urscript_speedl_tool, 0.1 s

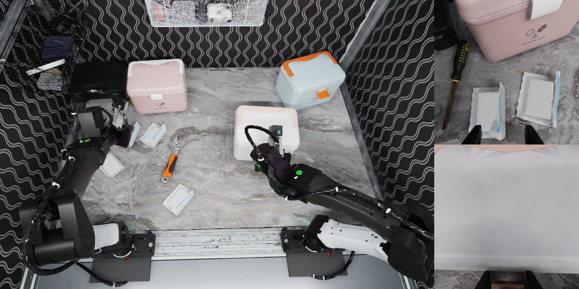R 173 757 372, 2 62 79, 100 2 -3, 31. L -308 766 462, 13 69 71, 96 9 -27, 42. Camera 897, 1 89 46, 100 -1 0

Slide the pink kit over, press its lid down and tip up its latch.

speedl(in_tool([0.022, 0.060, -0.005, 0.00, 0.00, 0.00]), a=5) # right
rq_move(201) # right
speedl(in_tool([0.193, 0.132, 0.055, 0.33, -0.01, -0.58]), a=5) # left
rq_move(102) # left
